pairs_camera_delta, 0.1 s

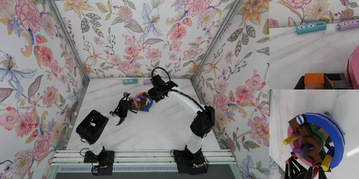R 124 60 862, -27 31 91, 55 82 -11, 8. L -61 82 945, 11 -51 86, 99 9 -7, 24. Camera 892, 0 -63 -77

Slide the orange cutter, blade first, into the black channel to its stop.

R: position x=+0 y=+0 z=+0 rotation rx=-0.1 ry=+0.1 rz=+0.0 grip=+1 | L: position x=+6 y=+0 z=+0 rotation rx=+0.0 ry=+0.2 rz=+0.3 grip=-24
